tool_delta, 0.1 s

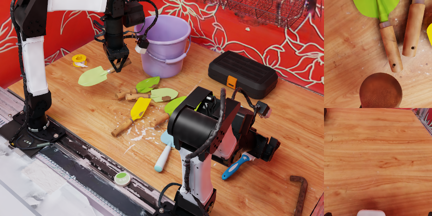R 304 788 771, 70 44 57, 67 -13 -73, 92. L -150 730 1051, -2 100 0, 38 1 -93, 22. Camera 856, 0 66 75, 100 -1 0

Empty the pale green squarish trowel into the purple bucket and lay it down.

R500500500 L473492526498488474489
